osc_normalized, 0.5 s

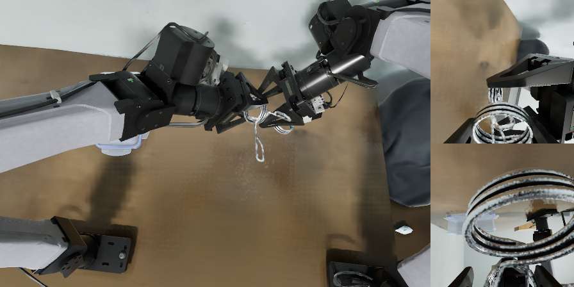R 309 -52 149, -24 75 -62, -97 -24 8, 64. L 300 -29 169, 27 -78 -57, 16 -55 82, 56. Camera 52 -1 565, 39 9 -92, 10 -99 -5

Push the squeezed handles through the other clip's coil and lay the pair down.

[0.038, -0.189, -0.188, -0.007, -0.003, 0.010, -1.00, 0.002, 0.002, -0.001, 0.000, 0.000, 0.000, 0.65]
